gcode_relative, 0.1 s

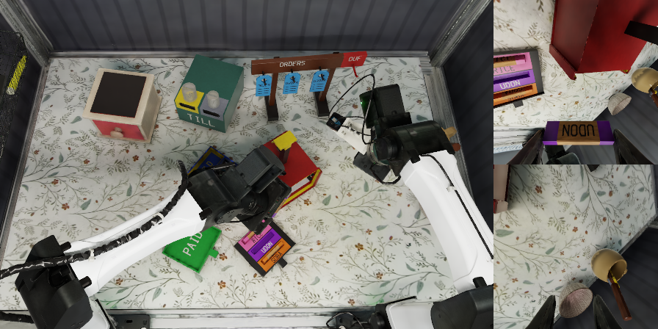R 340 -284 203, 37 -22 -90, 72 -55 43, 33. L 240 -71 163, 17 -53 -83, 67 -55 49, 63. Camera 1 2 928, 40 -1 -92, -1 -100 1

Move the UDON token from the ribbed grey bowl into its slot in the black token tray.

T1 G91 G1 X3.7 Y-8.3 Z-4.0 A-3.7 B1.5 C-0.1 S33.6
T2 G91 G1 X-4.6 Y2.4 Z-10.3 A3.5 B1.9 C-0.4 S52.2
